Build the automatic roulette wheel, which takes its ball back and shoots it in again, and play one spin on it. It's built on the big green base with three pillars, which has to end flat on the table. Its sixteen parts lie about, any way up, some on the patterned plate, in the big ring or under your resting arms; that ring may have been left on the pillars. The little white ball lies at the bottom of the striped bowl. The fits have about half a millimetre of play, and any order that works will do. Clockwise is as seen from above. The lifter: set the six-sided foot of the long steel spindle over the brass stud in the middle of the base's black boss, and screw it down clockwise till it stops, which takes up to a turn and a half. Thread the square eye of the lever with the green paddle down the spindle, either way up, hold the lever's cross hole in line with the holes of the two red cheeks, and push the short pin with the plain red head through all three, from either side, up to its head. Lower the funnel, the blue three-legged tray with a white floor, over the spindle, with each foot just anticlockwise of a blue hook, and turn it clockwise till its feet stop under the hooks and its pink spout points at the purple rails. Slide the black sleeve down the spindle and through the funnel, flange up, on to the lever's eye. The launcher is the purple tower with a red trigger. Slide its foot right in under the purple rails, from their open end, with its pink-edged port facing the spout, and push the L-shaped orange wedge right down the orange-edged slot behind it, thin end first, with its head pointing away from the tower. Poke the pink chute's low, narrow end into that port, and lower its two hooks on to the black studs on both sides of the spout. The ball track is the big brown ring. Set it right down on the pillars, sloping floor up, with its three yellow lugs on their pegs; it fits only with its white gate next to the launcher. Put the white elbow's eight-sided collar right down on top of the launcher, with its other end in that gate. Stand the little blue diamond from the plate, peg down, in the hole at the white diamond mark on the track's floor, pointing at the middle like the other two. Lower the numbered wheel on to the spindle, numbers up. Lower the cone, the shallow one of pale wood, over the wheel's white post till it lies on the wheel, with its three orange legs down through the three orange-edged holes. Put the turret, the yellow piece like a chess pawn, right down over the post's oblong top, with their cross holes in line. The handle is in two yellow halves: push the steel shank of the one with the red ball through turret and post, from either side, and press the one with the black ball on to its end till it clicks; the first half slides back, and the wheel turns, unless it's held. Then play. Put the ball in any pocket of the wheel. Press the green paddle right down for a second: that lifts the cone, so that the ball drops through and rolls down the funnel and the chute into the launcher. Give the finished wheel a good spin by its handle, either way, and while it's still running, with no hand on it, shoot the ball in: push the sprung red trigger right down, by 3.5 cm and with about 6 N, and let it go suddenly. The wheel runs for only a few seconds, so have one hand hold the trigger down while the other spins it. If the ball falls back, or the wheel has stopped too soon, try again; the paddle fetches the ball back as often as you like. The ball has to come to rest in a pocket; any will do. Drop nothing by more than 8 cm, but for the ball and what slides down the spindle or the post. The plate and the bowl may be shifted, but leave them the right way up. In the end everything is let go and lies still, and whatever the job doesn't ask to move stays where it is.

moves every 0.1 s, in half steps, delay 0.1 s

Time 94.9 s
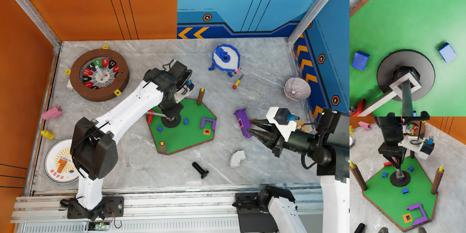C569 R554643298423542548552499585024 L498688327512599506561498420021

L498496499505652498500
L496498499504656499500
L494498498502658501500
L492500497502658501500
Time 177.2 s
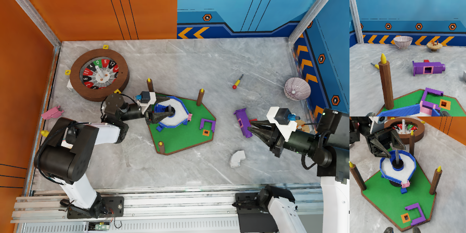C569 R555642298423542549553499585015 L498671327598501518518501402054

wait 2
R506516502497506497500 L491500497
R511530506491510495500 L481500495
R525568513481522489540 L455498494
R537596520475534482540 L437492492
R550616520471544479521 L417478506502494505500
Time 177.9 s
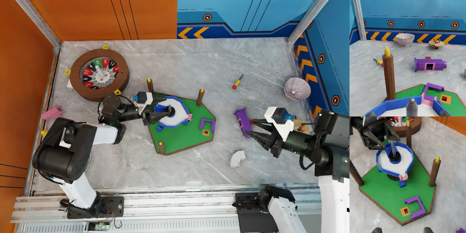C569 R556649299427547550558503581044 L494673327598502520520498402054

R559622524473550475500 L408464518505488510500
R568620525475558474500 L394444527502480518500
R574618525478560473500 L384444532496474522500
R580612521482564472500 L377446517488470527500
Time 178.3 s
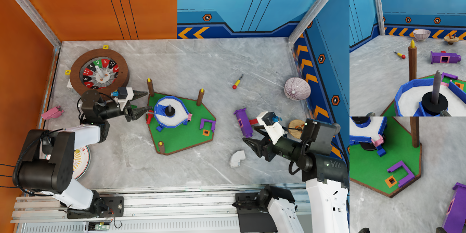C569 R564670299445564554575510565055 L476668332594506533533502405054

R584606520486568474500 L374450495481470529500
R577594524492562476500 L382456450473470528500
R568580529497556478500 L392458418468472529500
R549556541504540482500 L414458379465476526500
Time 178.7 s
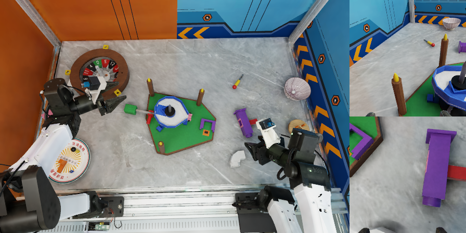C569 R573689298470577557592506540055 L454656334584520551551507414054

R533542550509528488500 L432454354463480520500
R520522550511518493500 L461456333462486516500
R513508547515512495500 L486458322464490512500
R509494539517508495500 L510470344466496505500
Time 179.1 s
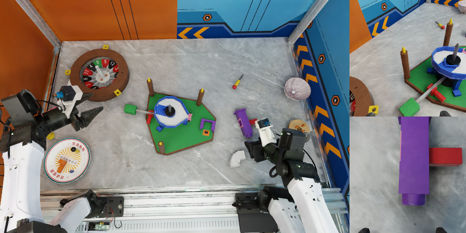C569 R577699301481581556596503528055 L440647318571535561563507422054

R506488530516504497500 L526480371470500500500
R505490521511504498500 L529494415477504494500
R505492517510502497500 L524498447483504494500
R503494514507502498500 L518494468489504494500
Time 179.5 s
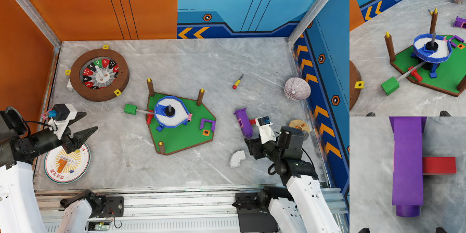C569 R578698304483579559596502526055 L440644302568544559565502424054

R504496512507502498500 L515488478493504495500
R503496510505502498500 L513486481496502494500
R502498507 L512484485498502495500
R501498504 L509488486
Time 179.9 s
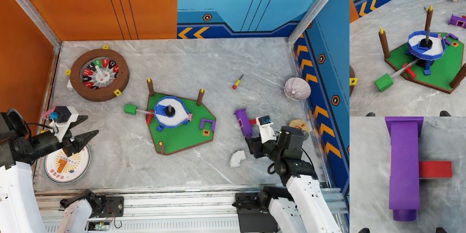C569 R578698305484578561597500526055 L441645300569546557564499423054

L508488490
L506492494
L505494498
L503496499
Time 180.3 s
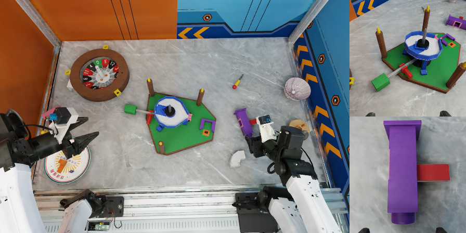C569 R578698305484577562597499525055 L442644299569546556564498423054

L502496501
L502496501
L501496503
hold
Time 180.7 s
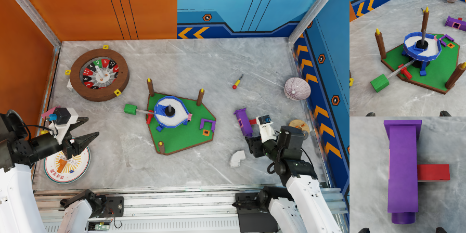C569 R578698305484577562597499525055 L442643298570545556564497423054

hold
hold
hold
R497512508
R494522517
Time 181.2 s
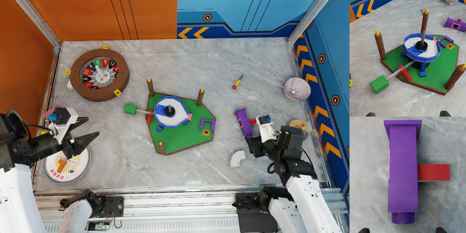C569 R578698305484577562597499525055 L442643298570545556563497423054

R493528525
R495526530504502501500
R498514533508502501500
R499502538513502500500
